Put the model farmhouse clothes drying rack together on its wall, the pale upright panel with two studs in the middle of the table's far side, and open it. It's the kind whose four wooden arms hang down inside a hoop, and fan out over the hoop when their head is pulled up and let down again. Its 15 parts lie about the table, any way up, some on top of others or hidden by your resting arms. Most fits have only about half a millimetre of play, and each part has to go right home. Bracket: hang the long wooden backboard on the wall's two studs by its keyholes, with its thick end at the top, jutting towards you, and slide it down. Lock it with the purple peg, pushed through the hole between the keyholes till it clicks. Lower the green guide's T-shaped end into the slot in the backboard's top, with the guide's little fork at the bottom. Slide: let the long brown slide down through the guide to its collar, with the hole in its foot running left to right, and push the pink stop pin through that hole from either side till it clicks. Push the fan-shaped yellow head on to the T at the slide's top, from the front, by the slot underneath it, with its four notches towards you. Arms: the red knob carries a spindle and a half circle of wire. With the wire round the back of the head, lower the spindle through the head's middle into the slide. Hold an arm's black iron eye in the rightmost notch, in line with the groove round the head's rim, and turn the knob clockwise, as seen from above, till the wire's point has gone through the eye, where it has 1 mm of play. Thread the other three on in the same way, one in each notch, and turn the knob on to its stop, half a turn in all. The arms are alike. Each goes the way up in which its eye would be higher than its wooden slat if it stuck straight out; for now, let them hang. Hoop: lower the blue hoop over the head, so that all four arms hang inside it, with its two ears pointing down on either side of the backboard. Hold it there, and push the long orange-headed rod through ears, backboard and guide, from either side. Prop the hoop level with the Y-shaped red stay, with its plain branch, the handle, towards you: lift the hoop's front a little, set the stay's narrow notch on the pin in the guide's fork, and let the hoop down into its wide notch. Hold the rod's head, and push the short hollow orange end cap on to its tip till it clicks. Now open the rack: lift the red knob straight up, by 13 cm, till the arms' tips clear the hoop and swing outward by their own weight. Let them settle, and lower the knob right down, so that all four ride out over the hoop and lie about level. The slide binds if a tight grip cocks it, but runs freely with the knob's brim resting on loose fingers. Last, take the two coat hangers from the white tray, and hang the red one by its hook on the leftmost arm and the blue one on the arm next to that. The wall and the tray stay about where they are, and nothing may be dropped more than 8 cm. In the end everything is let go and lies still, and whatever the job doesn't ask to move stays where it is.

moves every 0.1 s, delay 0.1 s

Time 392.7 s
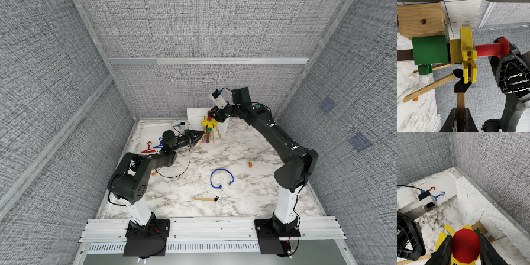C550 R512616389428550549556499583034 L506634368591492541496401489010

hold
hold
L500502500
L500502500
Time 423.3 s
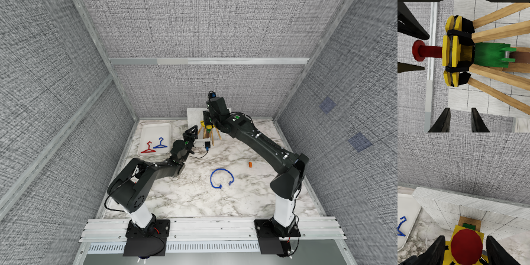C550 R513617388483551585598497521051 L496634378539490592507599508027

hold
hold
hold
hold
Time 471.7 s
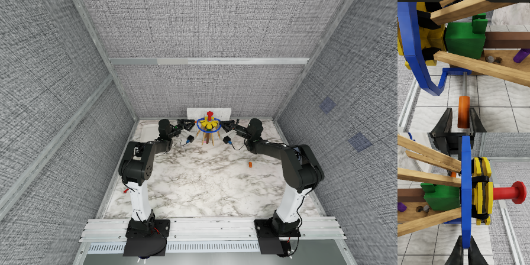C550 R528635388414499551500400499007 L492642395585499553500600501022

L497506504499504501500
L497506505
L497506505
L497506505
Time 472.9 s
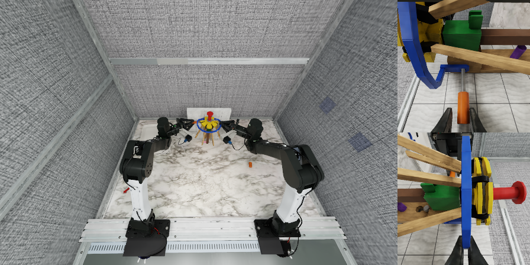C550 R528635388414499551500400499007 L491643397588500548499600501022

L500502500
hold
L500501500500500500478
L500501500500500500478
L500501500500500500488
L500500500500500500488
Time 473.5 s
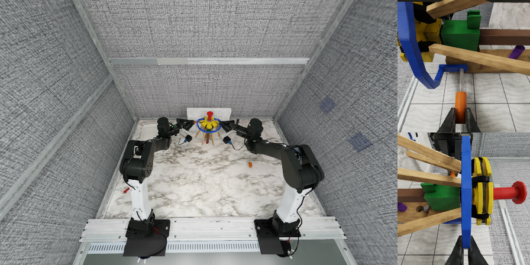C550 R528635388414499551500400499007 L491643397588501548499600500013

L500500500500500500488
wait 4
L505500499500501500490
L511500499
L513501499500502499490
L514501499
L513501499
L512501498
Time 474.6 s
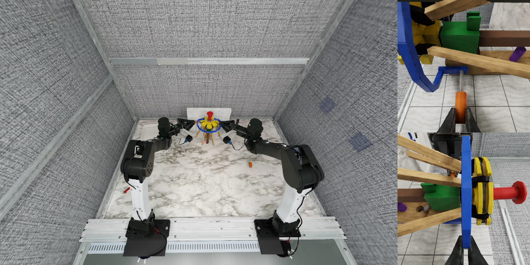C550 R528635388414499551500400499007 L492643397588500548499600501013

L511500498
L510501498
L510501498
L509501498
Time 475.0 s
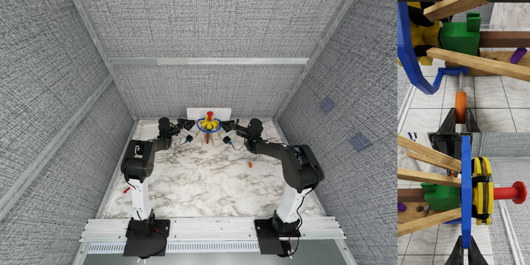C550 R528635388414499551500400499007 L493643397588500548499600502013

L509501498
L508501499
L505501499
L502500499
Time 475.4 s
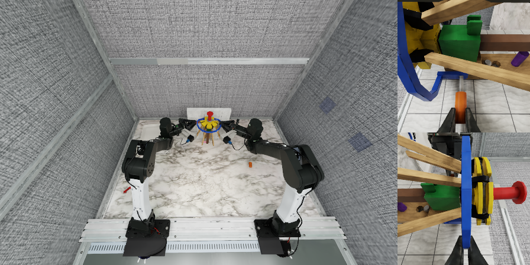C550 R528635388414499551500400499007 L495643397588500548500600501013

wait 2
L505500499
L510501499
L514500499
L516500499
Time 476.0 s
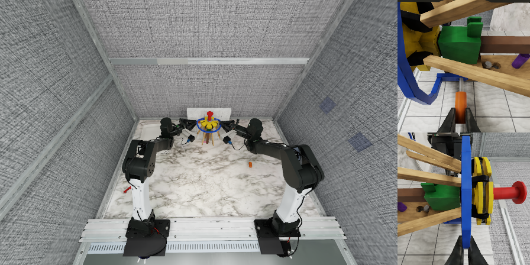C550 R528635388414499551500400499007 L496643397588500548500600501013

L519500498
L523500498
L522500498
L521500498
L521501498
L521501498
L521500498
L521501498
L521501498
L521500498
L521500498
L521500498
L521501498
L521501498
L521500498
L500500500500500500490
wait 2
L502500500
L503500500
L505500500
L506500500
L508500500
L509500500
R500499500 L510500500
L512500500
L513500500
L513500500
L513500500
L513500500
L513500500
L513500500
L513500500
L513500500
L513500500
L513500500
L513500500
L513500500
L513500500
L513500500
R500500500500500500514 L513500500
L513500500
L513500500
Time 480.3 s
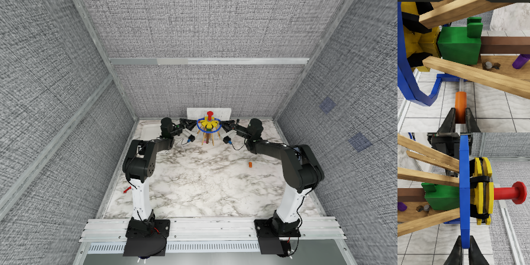C550 R528636388414500551500400500019 L498643397588499548500600501013

R501497500501500500491 L506500500
R501497500502500500491 L498500501
R501496501502500501495 L495500501
R501495500 L496500501
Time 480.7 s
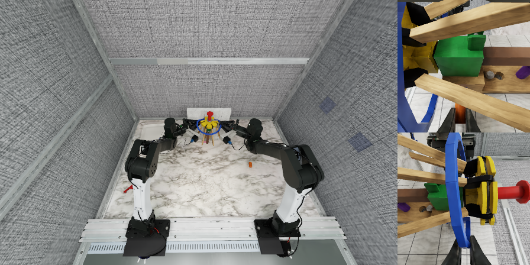C550 R528636388414501551500400501011 L500643397588499548500600501013

R501496500 L496500501
R501497500 L496500501
R501497500 L496500501
R501498500 L498500500502500500490
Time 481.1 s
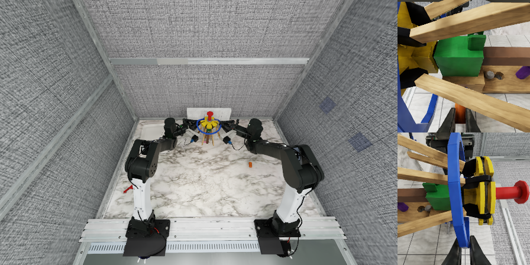C550 R528636388414500551500400500011 L500643397588499548500600501014

L499500500504500500490
L500500500505500500490
L501500500507500500490
L501500500508500500490
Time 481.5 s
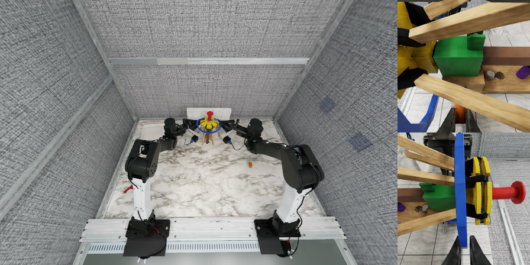C550 R528635388414499551501400499011 L500643397588499548500600502014

L501500500508500500490
R500502500 L501500500508499500490
R500502500 L501500500506499500490
R500502500 L500500500504499500490
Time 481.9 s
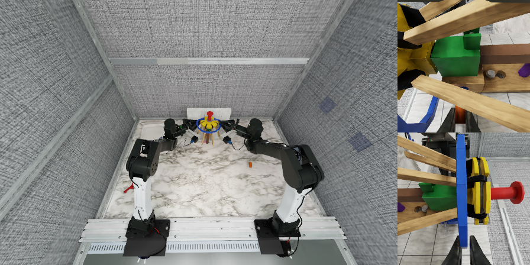C550 R528635388414499551501400499011 L500643397588496547500600508014

R500502500 L500500499503499500490
R500502500 L500500500
R500502500
R500502500
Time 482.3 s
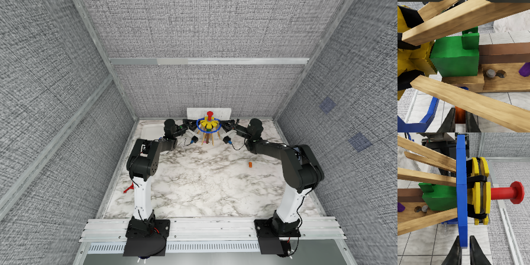C550 R528635388414499551501400499011 L500643397588495547500600510014

R500502500
R500502500
hold
hold
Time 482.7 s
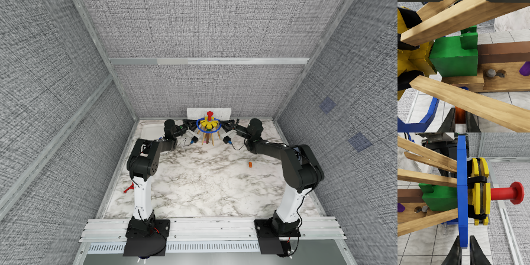C550 R528635388414499550501400499011 L500643397588494547500599512014

R500502501
hold
hold
R500502501499501499489 L500501500499500500514
R500502501499501499489 L500500500500500500509
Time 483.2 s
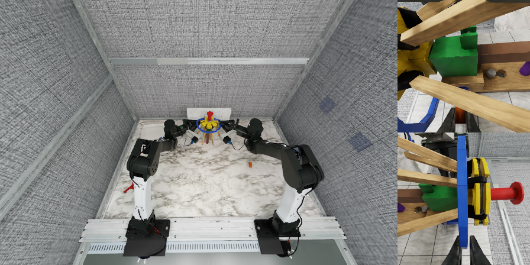C550 R528635388414499550501400499007 L500643397588494547500599512014

R500500501500501500494 L500501500499500500507
R501500501500501500494
R501500500500500500495 L501500498
L501501498
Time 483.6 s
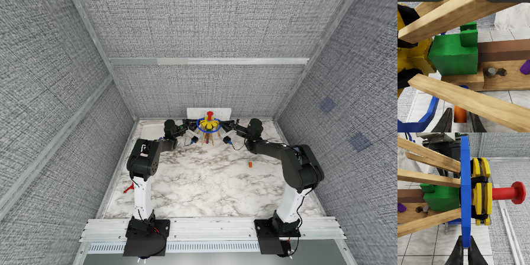C550 R528635388414499550501400499007 L500643397587494548500599511022

L501500498
hold
hold
hold
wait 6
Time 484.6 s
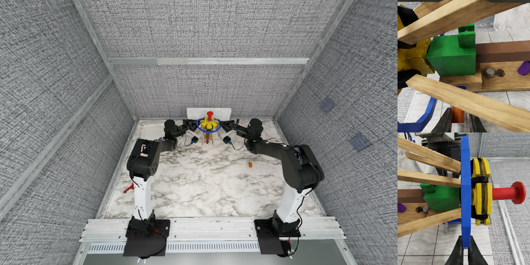C550 R528635388414499550501400499007 L500644397588495548500599511022

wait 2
L493498495
L486498490501501499500
L475497487497498496500
L466498486491494493500
L457501484480487487510
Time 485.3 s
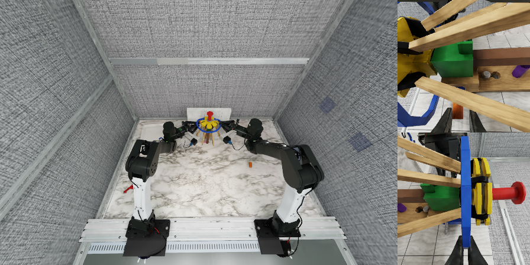C550 R528635388414499550501400499007 L497647392587496548502600505022

L454498483473482481510
L454495478469477476506
L454494477466474474500
L452500476463472473500
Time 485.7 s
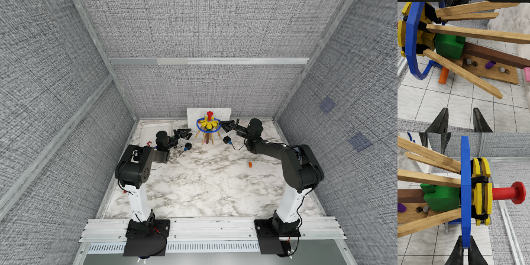C550 R528635388414499550501400499007 L486652384579502561517595475032

L451505477461471473500
L450512476458470473500
L450519473456470473500
L450522471455469473500
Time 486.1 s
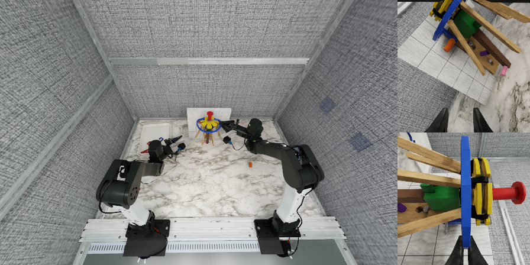C550 R528635388414499550501400499007 L474654372563513577548571448032

L450525468455468473500
L449526467457465474500
L448527465459462474500
L448528463463457476500
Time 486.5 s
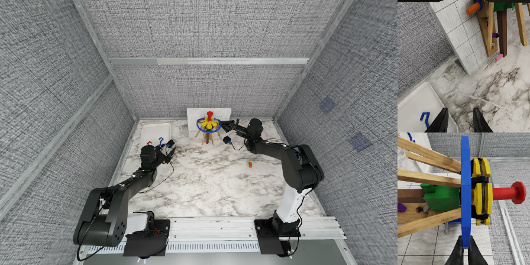C550 R528635388414499550501400499007 L459658361541535584581527449032

L447530461466453478500
L449532457470449480500
L450533455473447482500
L452533453476446485500
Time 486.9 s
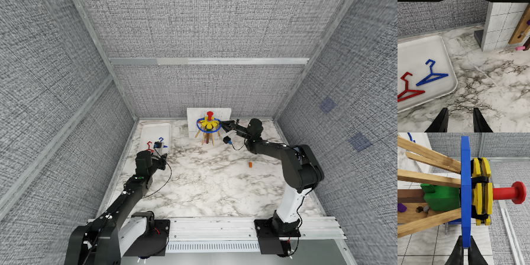C550 R528635388414499550501400499007 L447663350517552584598500480032

L454530452478446486500
L455527451479445488500
L455524451480445489500
L457518453481446490500
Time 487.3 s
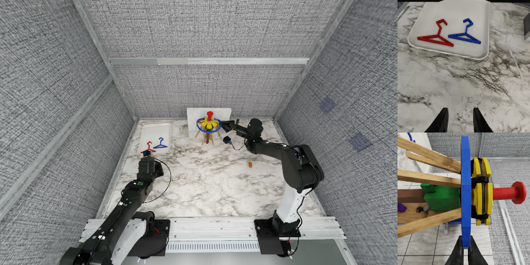C550 R528635388414499550501400499007 L437672336488571570594486531032

L458510457484447490500
L459508458484447491500
L459510456483447491500
L461509458483450492500
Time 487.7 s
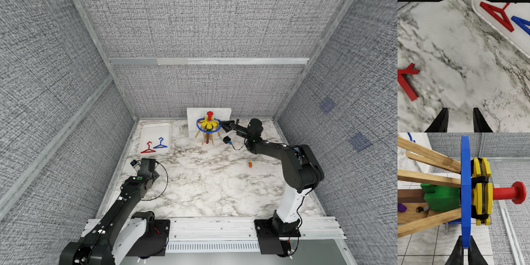C550 R528635388414499550501400499007 L426679323468586539560487579032

L464508461484454493500
L471504470487465496500
L478501478491475498500
L487497488495486500500
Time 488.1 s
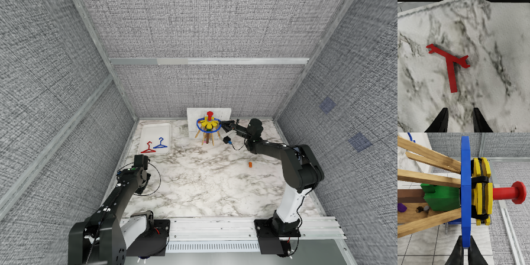C550 R528635388414499550501400499007 L417682314464592513526496597032

L492495494497492501500
L495494498498496501500
L495494498498498501500
L495494499
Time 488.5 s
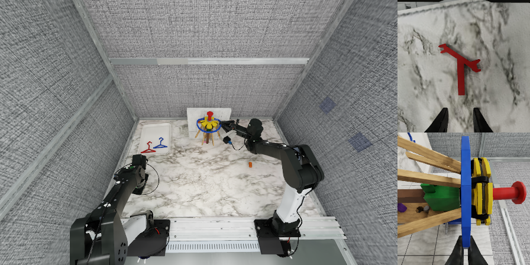C550 R528635388414499550501400499007 L416683312464593508517498598032

L495494499
L496495499
L497498498
L497499498
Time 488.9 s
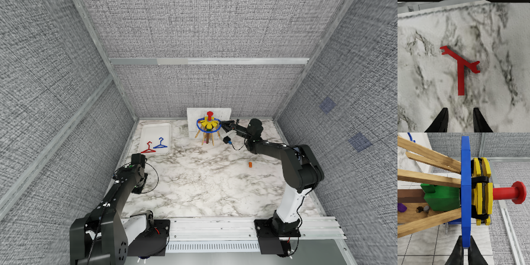C550 R528635388414499550501400499007 L415681312464593508516498599032

L497499499
L498499500
L498499501
hold
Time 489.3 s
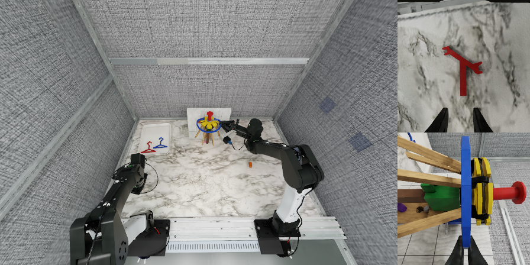C550 R528635388414499550501400499007 L415681312464593506516499599032

hold
hold
hold
L497508507503500500500
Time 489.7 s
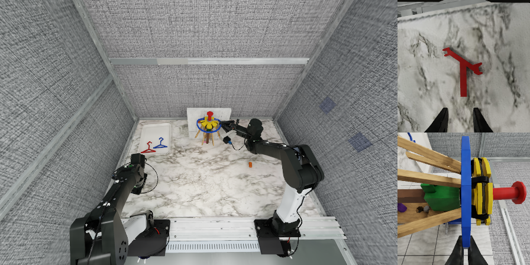C550 R528635388414499550500400499007 L414681312463593506516500599032

L493516512505501500500
L492524509503500500500
L493529501
L496525498500500499500
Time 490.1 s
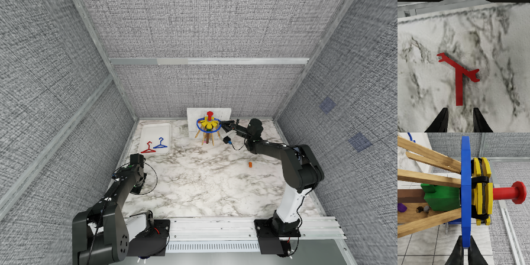C550 R528635388414499550500400499007 L412685314462592507516499599032

L498518499
L499513501
L500512500
L501512497
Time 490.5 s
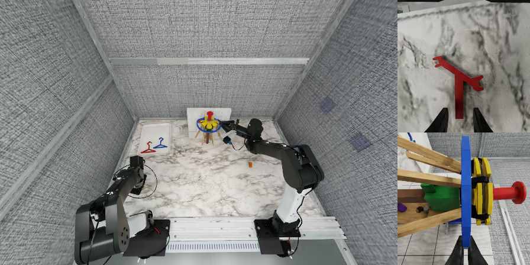C550 R528635388414499550501400499007 L410689314462592507515498599032

L502512496
L502511495499500498500
L502511495
L503510495
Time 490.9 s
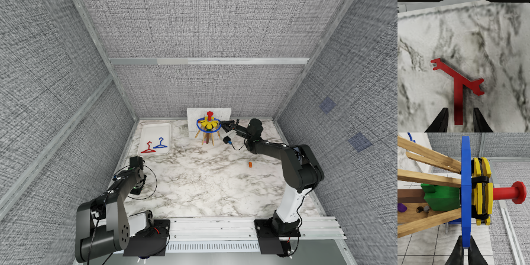C550 R528635388414499550501400499007 L410691314462592507515499599032

L504508495
L504507495
L504507495
L504507495
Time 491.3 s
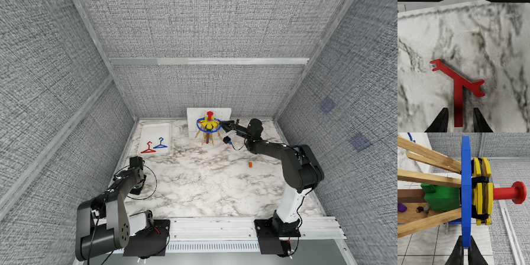C550 R528635388414499550501400499007 L410691314462592507515499599032

L504506496
L503504498
L502502500
hold
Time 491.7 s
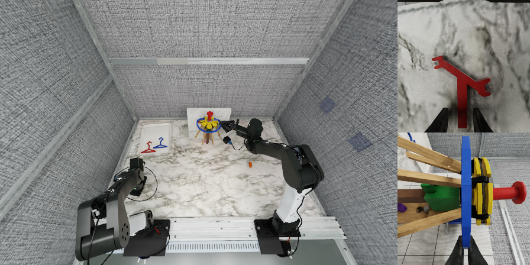C550 R528635388414499550501400499007 L410692313463593507515499599032

hold
hold
L500501499499500499468
L500500499499500499468
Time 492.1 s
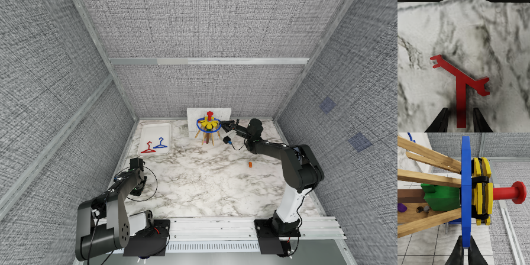C550 R528635388414499550501400499007 L410693313463593507515499599022

L501500500500500500488
L501500500500500499491
L501500500500500499491
L501500500500500499491
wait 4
R500502501497500500494 L507489500501501497491
R500503501493500500494 L512478500501502495491
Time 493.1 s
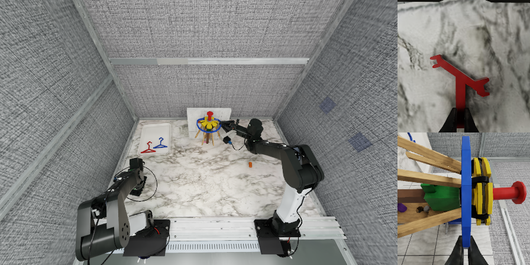C550 R528635388414499550501400500007 L410693313464593507515499599010

R500503502490500500494 L526466514513508491491
R500502503488500499494 L536457529525513490491
R500502503487500499494 L552456539536520487491
R500502503486500499494 L562458543542524485491
